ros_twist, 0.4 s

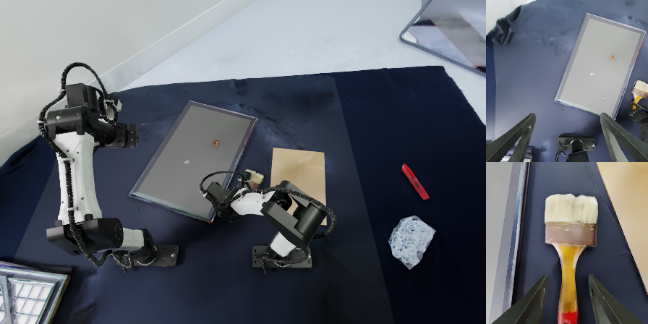R 212 -93 20, 54 -20 -82, -33 -94 0, 56. L 280 277 307, 46 1 -89, 1 -100 0, 93. Camera -187 -98 956, 52 0 -86, 1 -100 0

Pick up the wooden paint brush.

right_twist: {linear: {x: 0.004, y: -0.023, z: 0.081}, angular: {x: -0.02, y: 0.05, z: 0.11}}
right_gripper: {position: 0.056}
left_twist: {linear: {x: -0.024, y: -0.121, z: -0.082}, angular: {x: -0.04, y: -0.14, z: -0.13}}
left_gripper: {position: 0.080}
